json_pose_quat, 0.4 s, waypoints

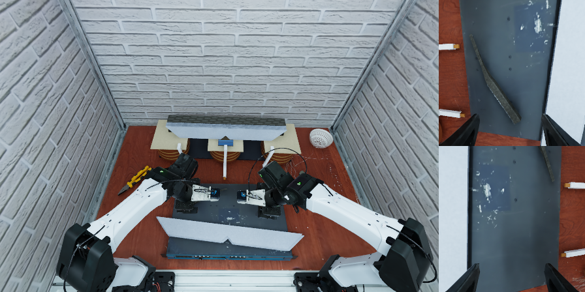R 227 -85 140, 23 31 -92, 97 -5 23, 71. L 241 140 137, 19 -31 -93, -98 5 -22, 70. Camera -118 64 890, 63 -1 -78, 0 -100 1
{"right": {"position": [0.227, -0.085, 0.140], "rotation": [0.028, -0.697, -0.689, -0.195], "gripper": 0.071}, "left": {"position": [0.241, 0.140, 0.137], "rotation": [0.035, 0.665, -0.723, 0.182], "gripper": 0.070}}

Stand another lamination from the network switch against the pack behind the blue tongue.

{"right": {"position": [0.149, -0.086, 0.100], "rotation": [0.111, -0.730, -0.660, -0.138], "gripper": 0.070}, "left": {"position": [0.173, 0.134, 0.100], "rotation": [0.116, 0.659, -0.732, 0.129], "gripper": 0.066}}
